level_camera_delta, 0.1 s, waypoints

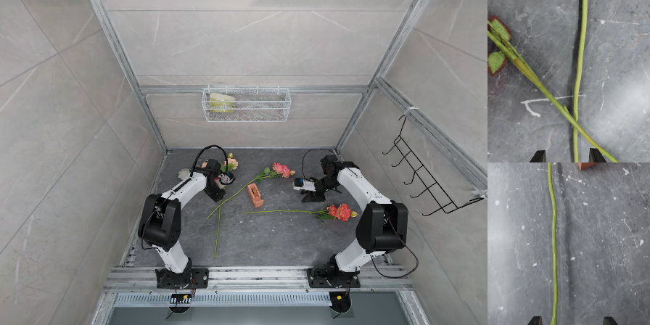R 279 748 427, -50 87 3, 7 0 100, 40. L -123 804 462, 16 97 17, 71 0 -71, 30. Camera 889, 0 76 65, 100 0 0

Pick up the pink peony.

R500501500499501500501 L525491518504508494501
